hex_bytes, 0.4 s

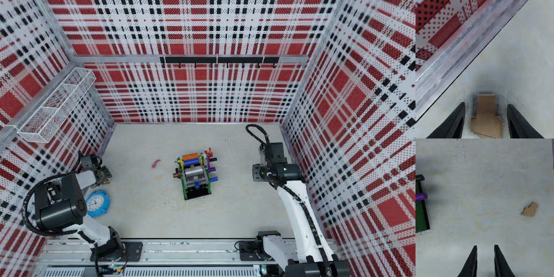R 224 675 381, 0 86 50, 100 0 1, 19. L -560 853 456, -38 82 43, 75 0 66, 49. Camera 879, 0 76 65, 100 0 0

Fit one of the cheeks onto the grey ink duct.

800800800800800800CCC7FC7F98598037F88007A7
